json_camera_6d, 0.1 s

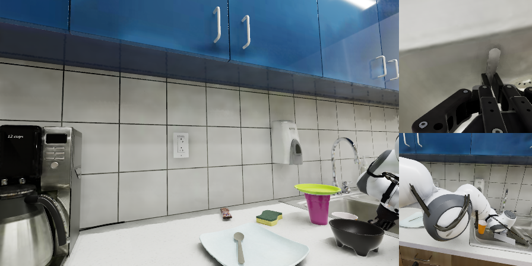R 794 459 894, -8 91 41, -98 0 -19, 11. Camera 417, -2 -100 8
{"arm": {"position": [0.794, 0.459, 0.894], "rotation": [0.173, 0.417, -0.893, -0.982, 0.004, -0.189], "gripper": 0.011}}

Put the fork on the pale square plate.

{"arm": {"position": [0.795, 0.455, 0.894], "rotation": [0.173, 0.416, -0.893, -0.982, 0.003, -0.189], "gripper": 0.000}}
